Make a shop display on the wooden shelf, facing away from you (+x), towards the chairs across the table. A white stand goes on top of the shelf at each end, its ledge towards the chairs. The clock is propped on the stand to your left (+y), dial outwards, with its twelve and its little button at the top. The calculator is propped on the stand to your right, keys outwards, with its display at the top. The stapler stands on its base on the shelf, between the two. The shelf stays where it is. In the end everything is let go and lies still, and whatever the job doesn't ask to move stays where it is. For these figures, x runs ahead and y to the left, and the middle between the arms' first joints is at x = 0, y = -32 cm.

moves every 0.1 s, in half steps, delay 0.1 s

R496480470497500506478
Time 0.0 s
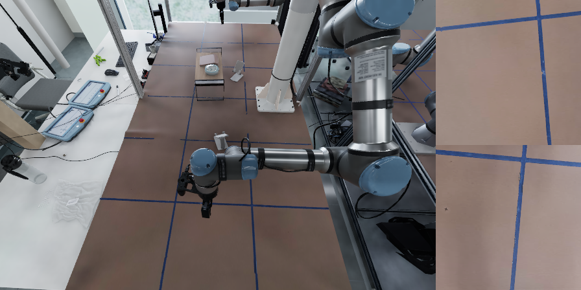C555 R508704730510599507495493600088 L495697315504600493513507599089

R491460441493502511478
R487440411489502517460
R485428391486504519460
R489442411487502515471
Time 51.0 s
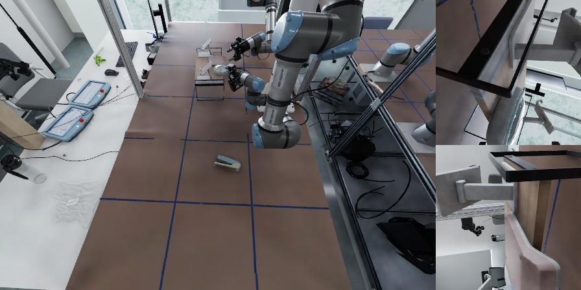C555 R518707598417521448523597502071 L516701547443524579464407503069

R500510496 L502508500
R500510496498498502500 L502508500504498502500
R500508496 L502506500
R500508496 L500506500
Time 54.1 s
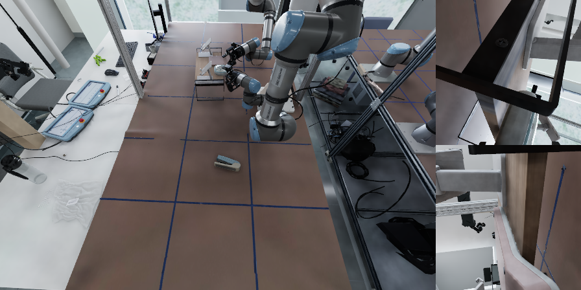C555 R508713591418519446521598502071 L511707556442521578465406499069

R500476500499502512500 L494494502
R502474502499502512500 L496492500
R504466504499500516500 L496490500
R508462503499500516500 L498486500
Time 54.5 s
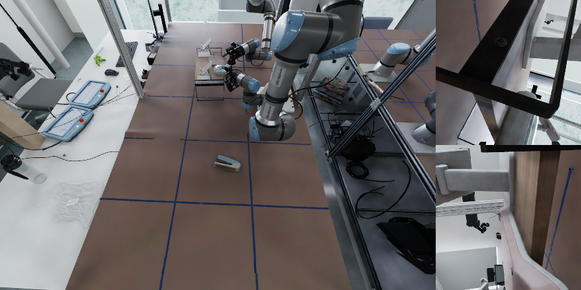C555 R508710591417515446517599501071 L510706556442521579465406499069

R506466503499500514500 L498488500
R508464503499500516500 L498488498
R508460503499500516500 L498488498
R508464503499500514500 L496490498
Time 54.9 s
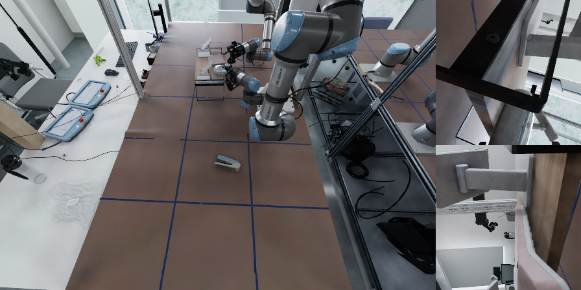C555 R508707592416510446511599501071 L510705556442521579465406498069

R508460503499500516500 L496490498
R508458503498500518500 L496488498
R506464503497500516500 L496490498
R506474501499500512500 L498492498
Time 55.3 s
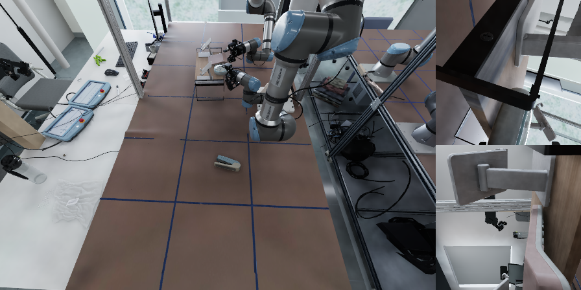C555 R509702592416504446504600501071 L510704556442521579465406498069

R504486502499500506500 L498494498
R504494502500500502460 L498496498500498502460
R504498502500500500460 L498496498500498502460
R504500500500500500460 L498498498500498502460
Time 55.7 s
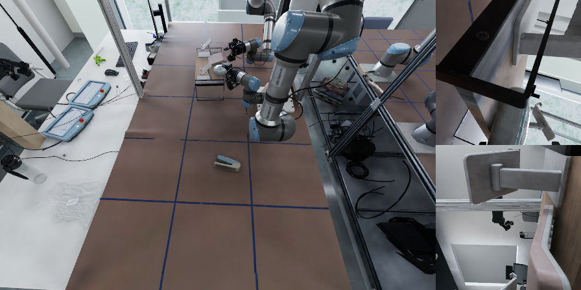C555 R509699592416500446500600500071 L510703556441521578465406498069

R502500502
R502500502500500500460 L500498500500500500460
R500500502500500500460 L500500500500500500460
R500500500500500500470 L500500500500502500470
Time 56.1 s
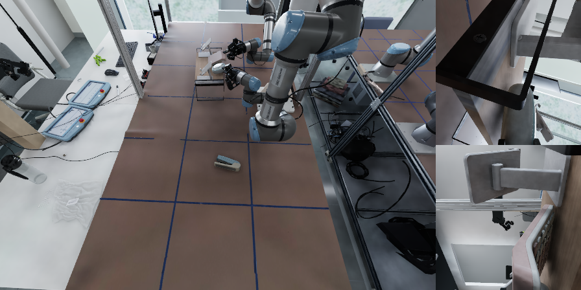C555 R510699592416500446500600500031 L510703556441520578466406498031

R500500500500500500470 L500500500500502500470
R500500500500500500477 L500500500500502500470
R500500500500500500477
R500500500500500500477
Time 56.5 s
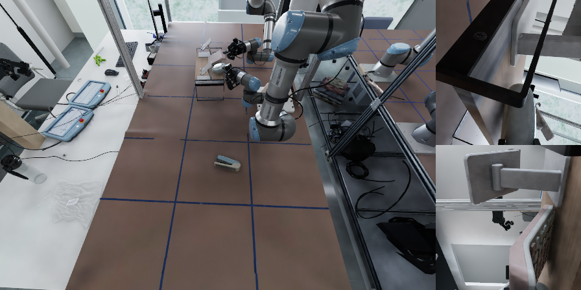C555 R510699592416500446500600500023 L510703556441520579466406498031

hold
hold
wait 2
R502480496 L504480496
R505460494 L507460491
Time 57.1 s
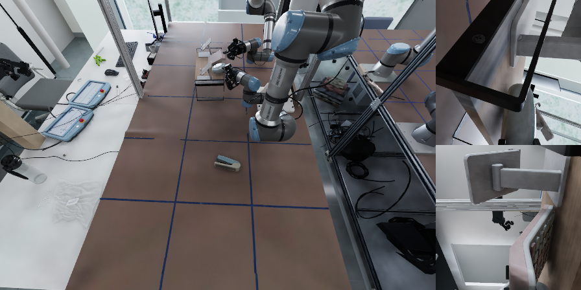C555 R510699592416500446500600500023 L510703556441520579466406498031

R509416491 L511416491
R511380491 L513378491
R513350493 L515348493
R513330493 L517330493
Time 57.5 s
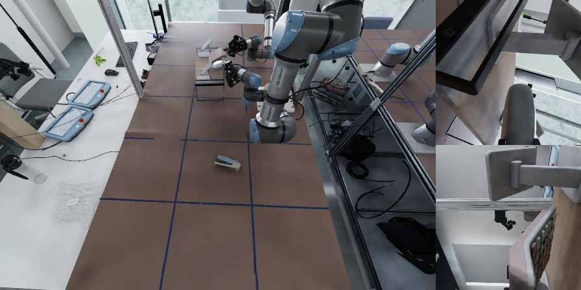C555 R511689591416500446500600500023 L511692555441520578466406498031

R512366495 L513366493
R508406497 L510406495
R504446500 L506446496
R502474500 L504472498
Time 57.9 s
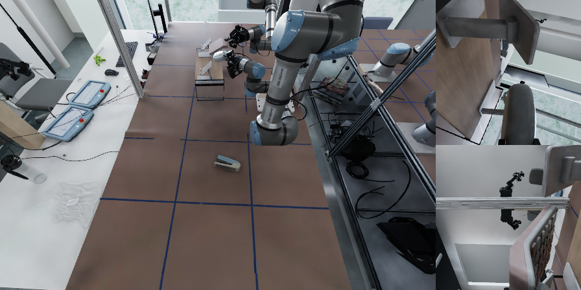C555 R512673590416500446500600500023 L512677554441520578466406498031

R500488500 L502486500
R500496500 L502492500
hold
hold
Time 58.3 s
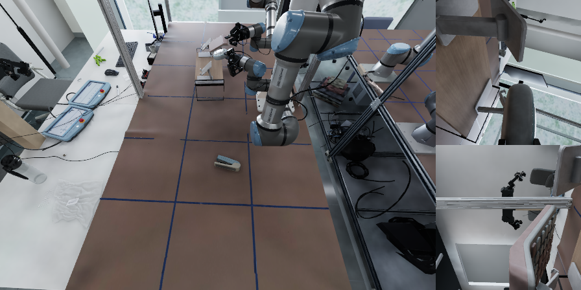C555 R512671591416500446500600500023 L513675554441520578466406498031

R500504500
R500504500
R500504500
hold
hold
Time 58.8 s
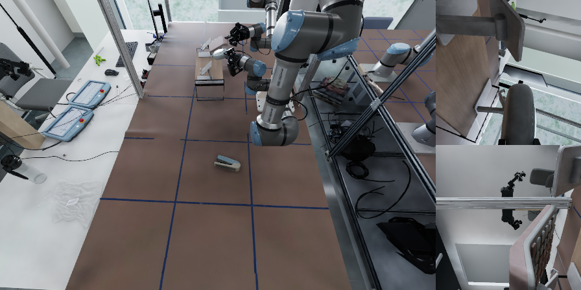C555 R512672591416500446500600500023 L513675554441520578466406498031

hold
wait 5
R496490502510492501490 L498494498500498496490
R494478504520484500490 L496488498501498492490
R493476507524480500490 L494486497501498492490
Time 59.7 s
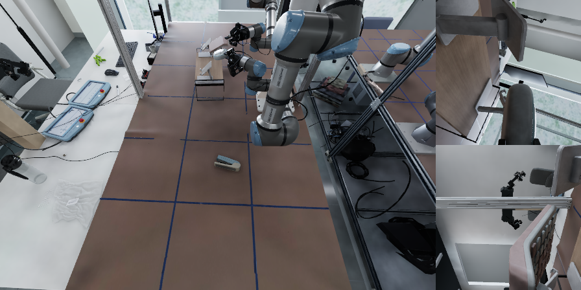C555 R512671590416501445500600501023 L513676554441520578465406498031

R491468511532476501490 L492482495501498490490
R489466513534472501490 L489480493501500490490
R491468511532474501490 L492480495501500490490
R489466513534472501490 L491478493501500488490
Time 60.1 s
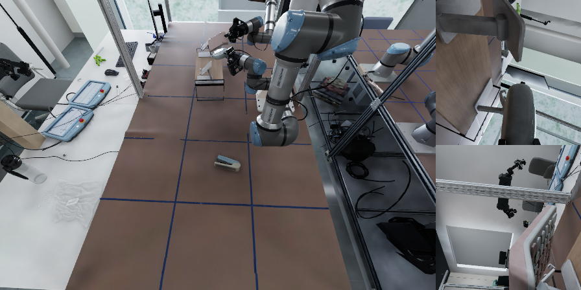C555 R511667591423508437498599515023 L512674553442523578461408497031

R489466513536470501490 L491478493501500488490
R491468513534474499490 L491480493499500490490
R491466515536472501490 L489478493499498490490
R491466515538472501490 L489478493501498488490
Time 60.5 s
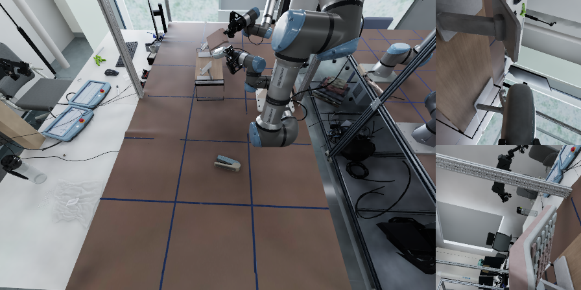C555 R510664592430516430496596527023 L511672553443525578457410497031

R491468515534474501490 L490480495501498490490
R491466515536472501490 L490478495501500488490
R491466515536470501490 L489478493501500488490
R491468515532474499490 L491480493501500490490
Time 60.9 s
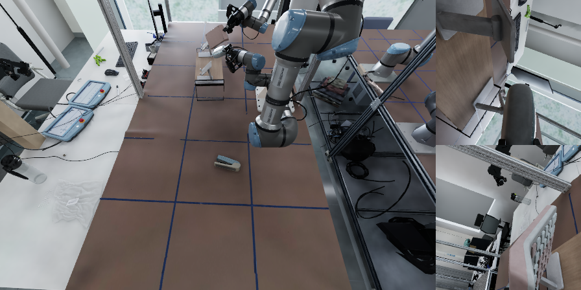C555 R509659594440528425490590542023 L510669552444528578452412497031

R491466515534472499490 L491478493501500490490
R489462515536470501490 L491478493501498488490
R491466513532474501490 L491480493499498490490
R489464515534472501490 L491480493499498488490
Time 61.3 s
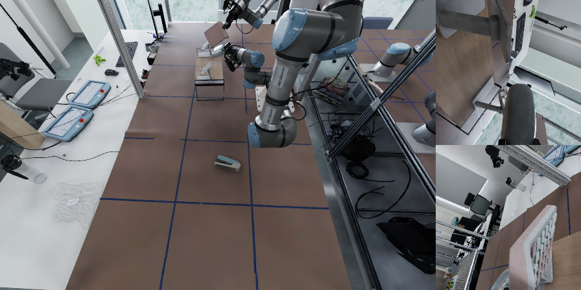C555 R507655595449539424484583553023 L509667552445530578448415496031

R489462515536470501490 L491478493501500488490
R491466515534474501490 L491480493501500490490
R489462515538470501490 L489478493501500488490
R489460517540466501490 L489476493501500488490
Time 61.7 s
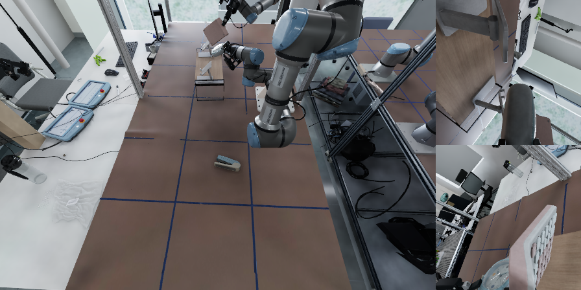C555 R506651597456549424478576561023 L509665551446532578444417496031

R488460519544462500490 L487476491501498486490
R488460521548460500490 L487476491501498484490
R486462523550458502490 L487476489501498484490
R486466523550458502490 L485476489501498484490
